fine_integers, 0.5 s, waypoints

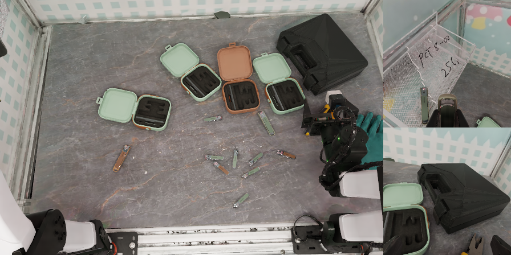R 353 -317 103, 98 -6 -19, -2 -98 18, 91. L 330 421 469, 74 48 -48, 50 -86 -9, 17. Camera -20 47 880, 37 1 -93, -3 -100 -2
35302,-31700,10297,23036,1487,18925,9060,33020,42104,46928,-23739,-5666,-13711,1714

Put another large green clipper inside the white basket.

35308,-31703,10317,23028,1482,18933,9060,34187,49898,48245,-21897,-7665,-13459,260
